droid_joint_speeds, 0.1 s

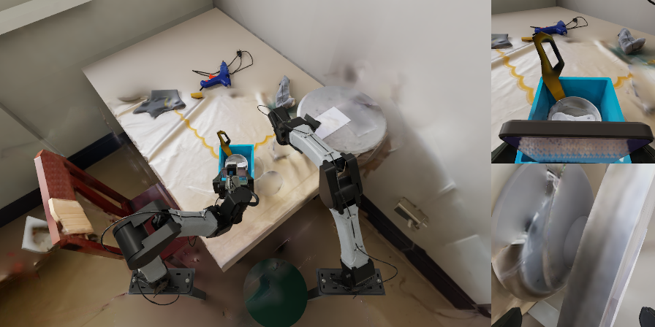R joints 25 134 115 -54 56 -25, 516 -229 137, 49 -69 -54, 39 -38 84, 92. L joints -54 99 39 35 -52 -21, 341 71 134, 97 3 -26, 3 -100 1, 91. Camera -100 7 960, 50 2 -86, 0 -100 -3

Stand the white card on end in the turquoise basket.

[-0.02, 0.26, 0.48, -0.47, 0.06, 0.30, 0.00, 0.00, -0.19, -0.04, 0.17, 0.00, 0.02, 0.00]
